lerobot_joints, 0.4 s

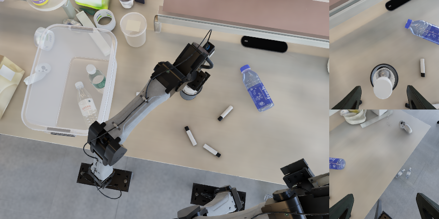R joints -63 53 81 -75 -6 -10, 110 -411 328, 40 -56 -72, -78 -62 5, 92. L joints -34 113 114 -56 -1 -2, 417 -53 231, 47 -31 -82, -53 -85 2, 67. Camera 60 -4 1064, 24 4 -97, 17 -98 0
{"right_j1.pos": -63.3, "right_j2.pos": 52.8, "right_j3.pos": 81.3, "right_j4.pos": -75.2, "right_j5.pos": -5.8, "right_j6.pos": -10.3, "right_grip.pos": 100, "left_j1.pos": -34.5, "left_j2.pos": 112.7, "left_j3.pos": 113.6, "left_j4.pos": -56.2, "left_j5.pos": -0.8, "left_j6.pos": -2.4, "left_grip.pos": 73}

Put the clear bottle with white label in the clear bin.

{"right_j1.pos": -63.3, "right_j2.pos": 52.8, "right_j3.pos": 81.3, "right_j4.pos": -75.2, "right_j5.pos": -5.8, "right_j6.pos": -10.3, "right_grip.pos": 100, "left_j1.pos": -32.7, "left_j2.pos": 112.1, "left_j3.pos": 104.8, "left_j4.pos": -49.0, "left_j5.pos": 2.8, "left_j6.pos": -3.4, "left_grip.pos": 74}
